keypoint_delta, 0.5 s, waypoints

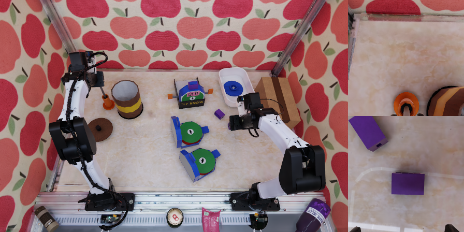R 315 863 473, -4 93 37, 99 0 11, 75. L -346 749 645, -3 74 67, 100 0 4, 20. Camera 963, 1 86 51, 100 -1 0

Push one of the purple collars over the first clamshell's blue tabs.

R500524545500511467510511464 L499518502480498501520498503
